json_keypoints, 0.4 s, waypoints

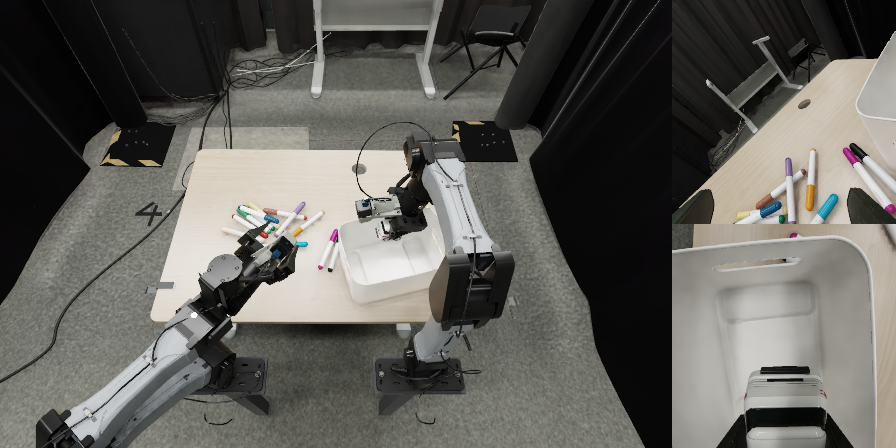R 281 -164 200, -1 27 -96, 99 16 4, 40. L 238 83 228, 87 -47 -15, -47 -71 -53, 78. Camera -172 -25 902, 55 -1 -83, 0 -100 1
{"right": {"points": [281.6, -196.1, 315.2, 251.1, -168.5, 198.6, 310.3, -158.8, 200.8]}, "left": {"points": [133.4, 139.6, 245.9, 214.8, 48.8, 202.0, 261.0, 118.0, 253.9]}}

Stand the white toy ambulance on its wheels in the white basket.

{"right": {"points": [282.7, -212.9, 265.3, 268.2, -195.4, 147.1, 287.6, -190.3, 147.2]}, "left": {"points": [135.2, 139.3, 246.8, 216.6, 49.5, 200.8, 263.1, 119.1, 252.0]}}
